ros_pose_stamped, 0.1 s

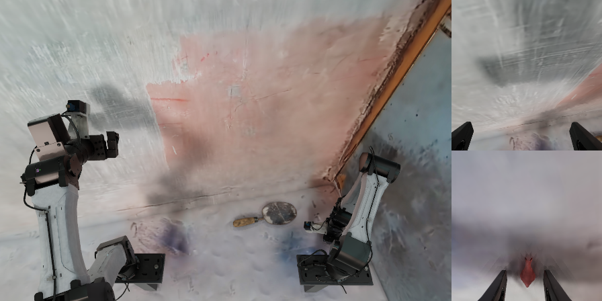R 188 -424 12, -4 -9 -100, 96 -28 -1, 37. L 275 362 605, 82 2 -57, 2 -100 0, 95. Camera -176 3 1190, 57 2 -82, 1 -100 -1
right_pose: {position: {x: 0.1880, y: -0.4237, z: 0.0117}, orientation: {x: 0.800, y: 0.599, z: -0.041, w: 0.024}}
right_gripper: {position: 0.0375}
left_pose: {position: {x: 0.2747, y: 0.3622, z: 0.6053}, orientation: {x: -0.887, y: -0.010, z: -0.462, w: 0.005}}
left_gripper: {position: 0.0946}

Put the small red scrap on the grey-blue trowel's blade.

right_pose: {position: {x: 0.1887, y: -0.4289, z: 0.0056}, orientation: {x: 0.805, y: 0.591, z: -0.047, w: 0.034}}
right_gripper: {position: 0.0380}
left_pose: {position: {x: 0.2747, y: 0.3621, z: 0.6054}, orientation: {x: -0.887, y: -0.010, z: -0.462, w: 0.005}}
